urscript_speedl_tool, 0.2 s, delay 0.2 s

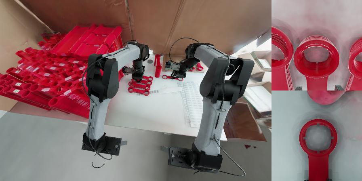R 228 536 410, -41 91 6, 20 2 98, 20. L -18 519 389, 0 100 -1, 26 1 97, 37. Camera 551, -7 87 50, 100 8 0

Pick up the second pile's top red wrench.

speedl(in_tool([0.004, -0.001, 0.003, -0.01, 0.01, 0.01]), a=5) # right
rq_move(139) # right
speedl(in_tool([-0.002, 0.001, 0.000, 0.00, 0.03, 0.00]), a=5) # left
rq_move(210) # left
